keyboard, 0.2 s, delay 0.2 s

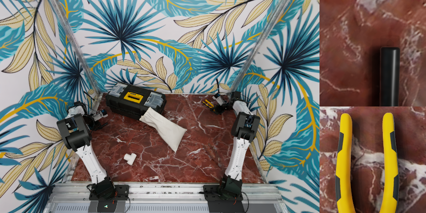R 455 855 683, -38 77 51, 80 0 60, 74. L -420 853 510, 24 95 21, 63 1 -78, 46. Camera 868, 1 78 63, 100 -2 0

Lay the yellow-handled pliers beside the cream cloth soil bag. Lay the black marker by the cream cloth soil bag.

R> x1 L> d1 x1
